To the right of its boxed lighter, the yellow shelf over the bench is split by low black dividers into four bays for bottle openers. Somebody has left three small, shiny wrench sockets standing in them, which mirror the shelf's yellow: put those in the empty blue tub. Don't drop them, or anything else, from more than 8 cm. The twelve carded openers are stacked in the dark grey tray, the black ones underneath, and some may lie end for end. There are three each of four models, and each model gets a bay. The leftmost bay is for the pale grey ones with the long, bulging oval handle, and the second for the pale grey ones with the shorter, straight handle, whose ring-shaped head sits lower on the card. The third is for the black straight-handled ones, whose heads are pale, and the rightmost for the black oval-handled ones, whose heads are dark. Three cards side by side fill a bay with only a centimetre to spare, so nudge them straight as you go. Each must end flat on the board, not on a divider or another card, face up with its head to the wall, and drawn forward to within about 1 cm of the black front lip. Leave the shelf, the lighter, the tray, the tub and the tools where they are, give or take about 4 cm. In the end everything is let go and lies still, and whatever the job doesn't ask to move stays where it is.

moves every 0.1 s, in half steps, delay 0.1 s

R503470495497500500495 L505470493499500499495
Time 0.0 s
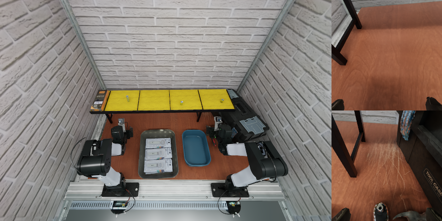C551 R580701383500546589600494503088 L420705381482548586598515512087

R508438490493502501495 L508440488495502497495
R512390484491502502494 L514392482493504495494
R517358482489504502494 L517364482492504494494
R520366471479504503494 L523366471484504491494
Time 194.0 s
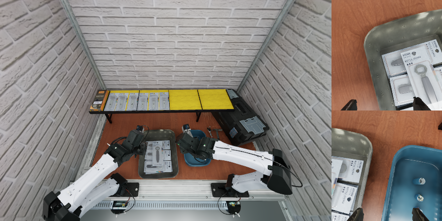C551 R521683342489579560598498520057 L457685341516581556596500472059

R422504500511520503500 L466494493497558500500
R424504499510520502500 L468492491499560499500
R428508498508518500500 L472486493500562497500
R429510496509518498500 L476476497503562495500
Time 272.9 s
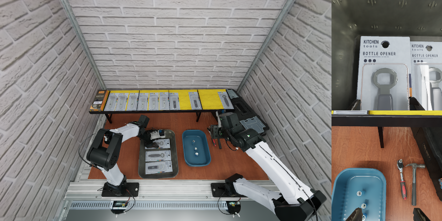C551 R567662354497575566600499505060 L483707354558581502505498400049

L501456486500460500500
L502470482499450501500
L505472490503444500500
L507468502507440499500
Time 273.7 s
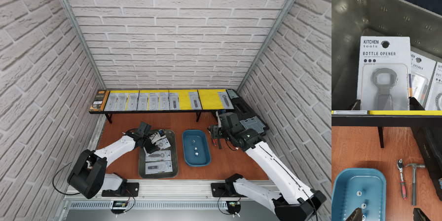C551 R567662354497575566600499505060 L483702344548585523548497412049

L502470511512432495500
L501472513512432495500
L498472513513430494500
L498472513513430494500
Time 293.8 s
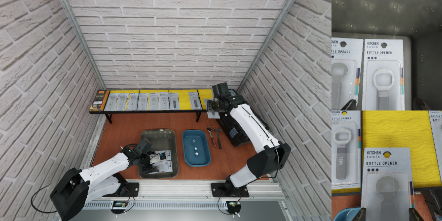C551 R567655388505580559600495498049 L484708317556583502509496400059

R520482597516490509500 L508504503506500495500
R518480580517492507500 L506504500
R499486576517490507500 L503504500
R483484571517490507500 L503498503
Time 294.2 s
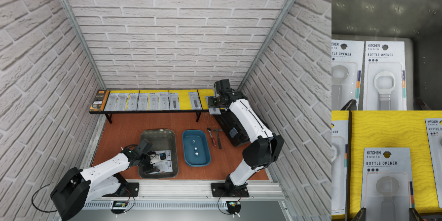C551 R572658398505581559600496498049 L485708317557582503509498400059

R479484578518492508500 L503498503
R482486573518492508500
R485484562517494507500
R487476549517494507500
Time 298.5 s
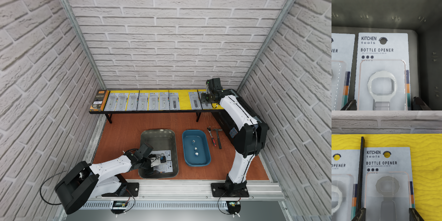C551 R564666415499577564600499502049 L485716316557582503508499400059

R499496493 L503500506
R500498494 L503500506
L501500504
hold
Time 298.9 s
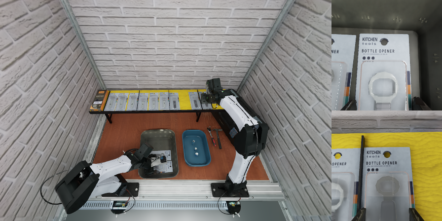C551 R564665414500576564600499501049 L486717316558582504508499400059

hold
hold
hold
R500502500497500500514 L500500500500500500495
R500502500497500500510 L500500500500500500495
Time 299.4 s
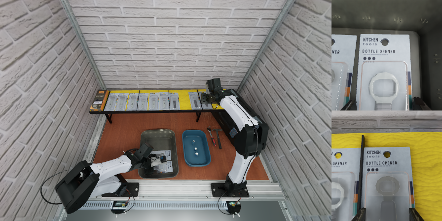C551 R564665414500577564600499501053 L486717316558582504509499400057

R500500500500500500506 L500500500500500500494
L500500500500500500494
R497500503 L500500500500500500494
R496500501 L500500500500500500494
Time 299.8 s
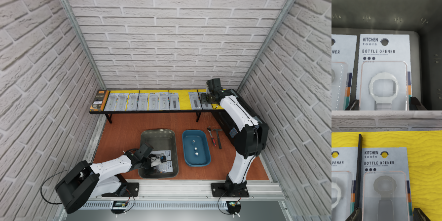C551 R565665414501577564600498501060 L486717317558582504509499400051

L500500500500500500495
L500500500500500500495
L500500500500500500507
hold
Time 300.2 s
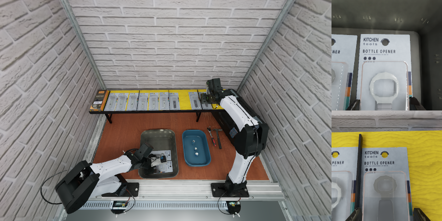C551 R565665414501577564600498501060 L486717317558582504509499400050

hold
hold
R497472500 L501476499
R496446498 L501450501
R495436470 L503432503
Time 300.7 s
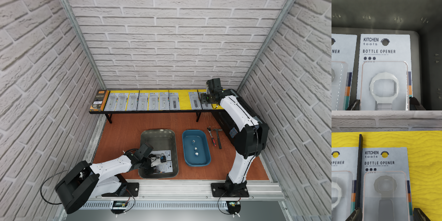C551 R564662414500576565600499501060 L485715316557582504509498400050

R495448443 L508420509
R497478416492500497500 L503430503
R499484406490502495500 L494452500496492504500
R502486407492502497500 L493468501496484504500
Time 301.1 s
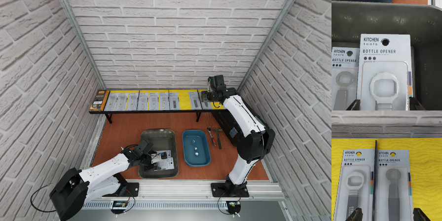C551 R561653405496574567600501504060 L487705318559581506510500400050

R505490410493504495500 L494474505497478503500
R502500409492506494500 L498474510499472501500
R496506409493506493500 L502472514500468500500
R495514413493508493500 L503472519501464499500
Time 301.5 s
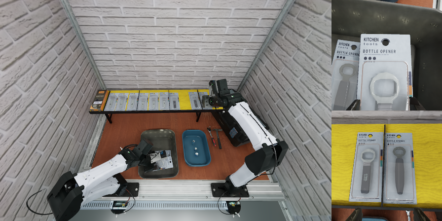C551 R558649390494574567600502506060 L485704318555583511521498402050

R490528417493508493500 L503472521503462497500
R488536424496510493500 L501472526503460497500
R485544430496510493500 L503472527504460496500
R482544435499512493500 L503472527504458496500
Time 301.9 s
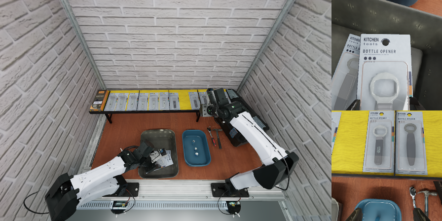C551 R552653375493576564600502508060 L485703319552584519537498407050

R482542444502512493500 L504470529506458495500
R482540447503512495500 L505468530506458495500
R480540448503514495500 L505468533507456493500
R480538448504514496500 L507466534507456493500
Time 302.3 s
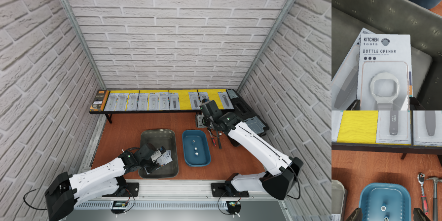C551 R545660364493577563600501509060 L484702321546584528553498415050

R483536454506514495500 L507468534507458493500
R492532461506514495500 L507470537509454495500
R497526470506516495500 L507470537509448495500
R508516488506516495500 L505472539509442495500
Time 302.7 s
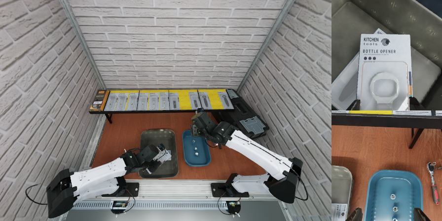C551 R539665354493577563600502509060 L484702323539585536569500427050

R514508501506514495500 L502472541510440493500
R519502510506512492500 L498478542510438493500
R519502510506510492500 L496480541510436493500
R518504508505508490500 L498484540509436495500
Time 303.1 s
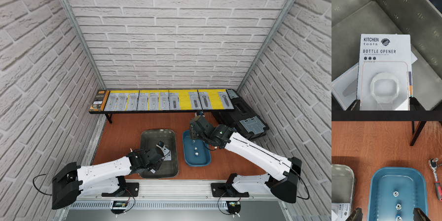C551 R539665354494576564600503506060 L484703327527584546585501448050

R517504507503508492500 L498484540509436495500
R515504505503506492500 L494486538510438496500
R511504503502504493500 L491488535510438496500
R508506500500502494500 L490490531511440498500
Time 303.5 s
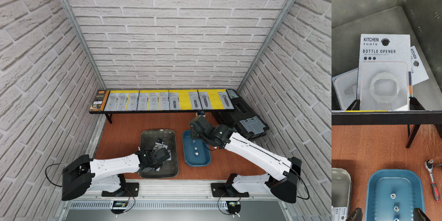C551 R541665355498575566600500503060 L485704330513584553597501474050

R503506500 L490492528510440499500
R501506499 L490502525510452499500
R500504497 L490510522510464499500
R499504499 L489506518510478502500
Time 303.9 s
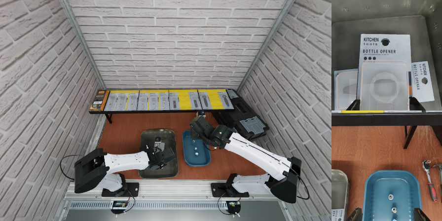C551 R541665355499574567600499503060 L484707333500584555600501498050

R499504499 L493506517511488501500
R499504499 L495508515510492502500
L492512512510494502500
L491514511508496503500
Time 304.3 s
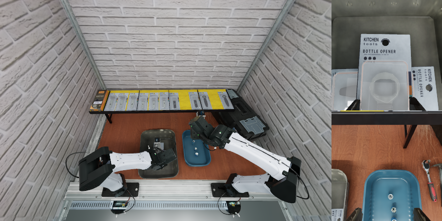C551 R541666355499575566600499503060 L484709334499583555600500502050

L491506511508496503500
L494504511508496503500
L494506511507498505500
L491510511508498506500
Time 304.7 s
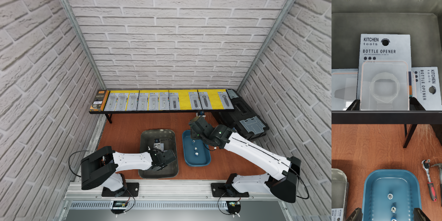C551 R541666355499575566600498503060 L485712334500583556600499502050

L490506509508498506500
L491500508508498506500
L491494511507498505500
L490494509507498505500
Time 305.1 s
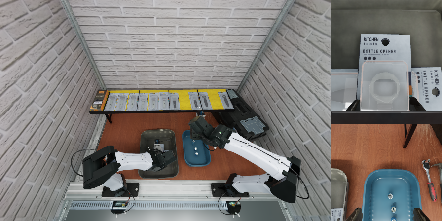C551 R541666354499575566600498503060 L485713334500583556600499502050

L488494508507498507500
L490496507507498507500
L490496507505498506500
L491496505504498504500
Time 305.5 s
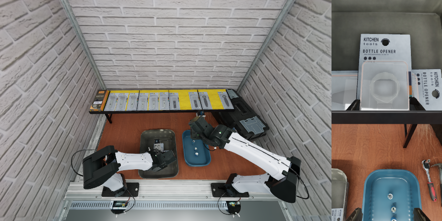C551 R541666354499575566600498503060 L484713334499582557600499503050

L494498503
L494498500
hold
hold
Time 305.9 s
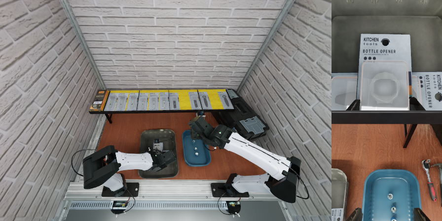C551 R541666354499575566600498503060 L483713335497581558600501503050

hold
hold
hold
L503500500500500500514
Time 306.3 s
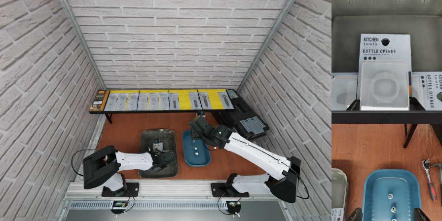C551 R541666354499575566600499503060 L483713335497581558600502504050

L503500500500500500509
hold
hold
hold
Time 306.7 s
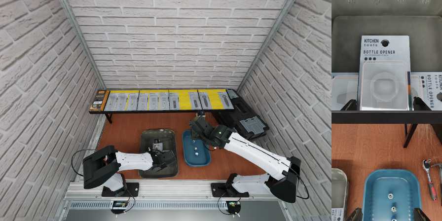C551 R541666354499575566600499503060 L483713335496581558600502504059

hold
hold
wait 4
L507468502
L508438503
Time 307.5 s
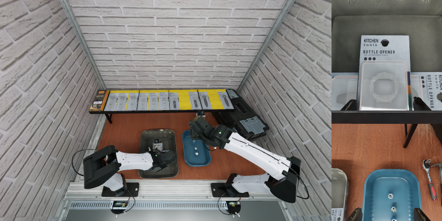C551 R541666354499575566600499503060 L483712335496581558600502504059

L508440503
L496430498
L481428493
L476416492
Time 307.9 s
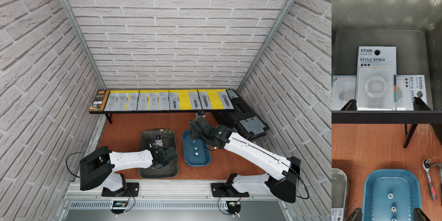C551 R541666354499575566600499503060 L486702336497581559600500504059

L478430493
L456442496497514505500
L431454498497528508500
L439468498495526507500
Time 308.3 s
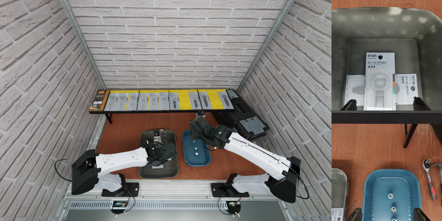C551 R541666354499575566600499503060 L484691336500580560600499502059

R478508493 L432486496495536507500
R454518485 L432506496492546510500
R455518486 L438514497491542508500
R451514490501506501500 L455500498494546503500
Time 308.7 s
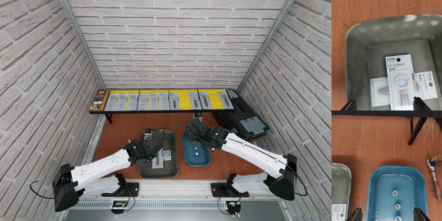C551 R536669352497576564600498507060 L470686338505580559600500491059

R447508491505510503500 L468500497494552503500
R433512488508510503500 L459504499496554501500
R457510491507510502500 L478504496497544500500
R459510494507510502500 L483504493497550500500
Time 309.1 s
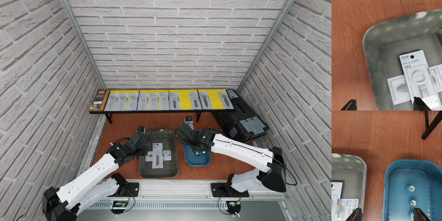C551 R524674348497578563600497509060 L458684340513581557597501477059

R452506495508512503500 L482504492497554500500
R431512489508510503500 L462502497497552497500
R454512493507508502500 L484502491499548496500
R459514494506510500500 L493498490500554494500
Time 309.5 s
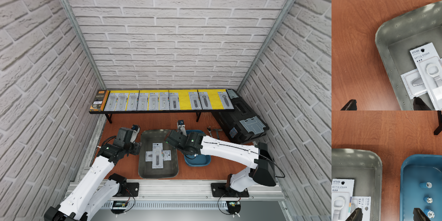C551 R515677345497577564600498508060 L451685340517583553594502466059

R454510493507510502500 L492492491502558493500
R433516488507508502500 L470484500506556492500
R457514491506508500500 L490480501508550490500
R461516492506508497500 L499476501510554491500
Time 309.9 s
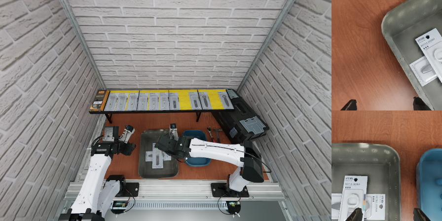C551 R503681342496577564600499507060 L441685340525585546587500451059

R456514493507510499500 L496476501512556489500
R437518487507508499500 L473472506512552489500
R458516489506506497500 L488474505515544489500
R465522491506506495500 L501476501515542489500
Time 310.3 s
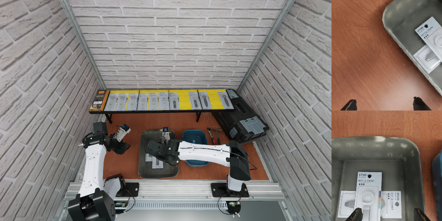C551 R494684339496577564600500507060 L436684341533586539579498438059

R462524494507508496500 L509478498515538489500
R445532490507508496500 L498474504515532489500
R461552489506506495500 L503480506513524488500
R485558498506506495500 L513480502513518488500
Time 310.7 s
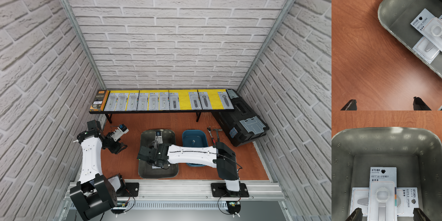C551 R483691336496577564600500506060 L432684341539585535568498427059

R503552506507506496500 L520482501512514489500
R505546509509506498500 L520482504511508488500
R505544509507506496500 L517480507511506488500
R505534509507504496500 L517482507511506488500
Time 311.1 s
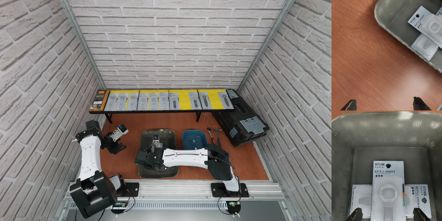C551 R482698335497577564600500505060 L433683341541585534565499424059

R510530508506504495500 L514484506509504489500
R512526508506504495500 L511488503508502490500
R514528506506504495500 L508492503505500493500
R514532506506504495500 L504494502
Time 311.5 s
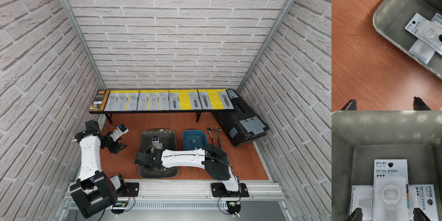C551 R482700335496577564600501505060 L434682341545582536564498423059

R515532505506504492500
R514530506506502495500
R514524506506502495500
R515518508507502493500
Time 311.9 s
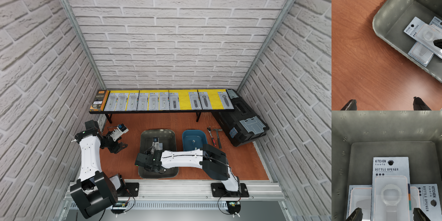C551 R482704335496577564600501504060 L435681341546581537564499423059

R512510508506502495500
R514510506506502492500
R515510508506502492500
R517510507506502492500
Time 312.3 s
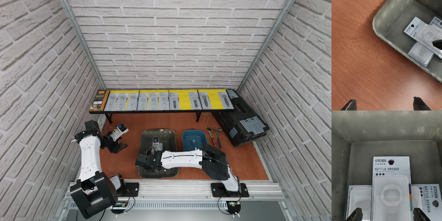C551 R482704335496576565600502504060 L435681341546581537564499423059

R515510505505502493500
R511508503503502495500
R505504503
R504500502
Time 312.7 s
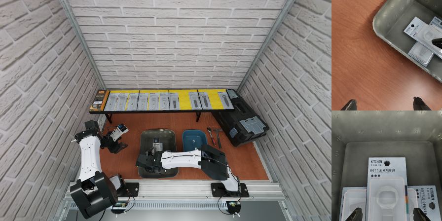C551 R483705336499575566600499504060 L435681341546581537564499423059

hold
hold
hold
hold
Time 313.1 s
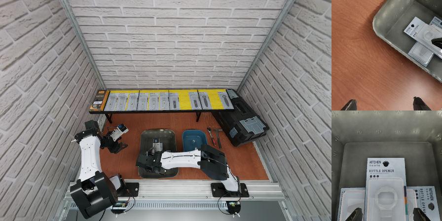C551 R483706336499575566600498503060 L435681341546581537564499423059

hold
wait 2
R497500497
R496504493
R496510493
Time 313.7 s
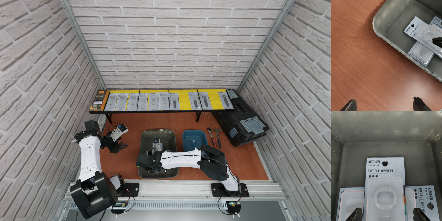C551 R484706336499575566600498503060 L435681341546581537564499423059

R496518493
R497524494
R499530496
R496530496
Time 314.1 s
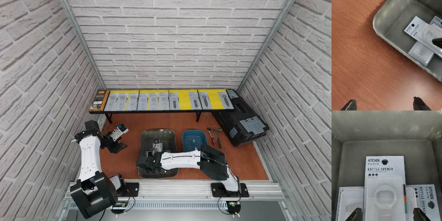C551 R484707335500575566600498503060 L435681341546581537564499423059

R495528497
R492522497
R492522497
R490522498
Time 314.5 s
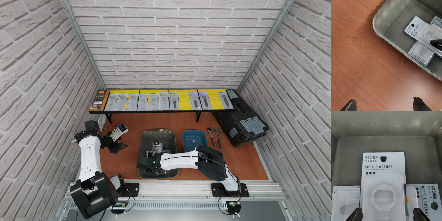C551 R484710335500575566600498503060 L435681341546581537564499423059

R492522497
R495518497
R495514497
R495510497
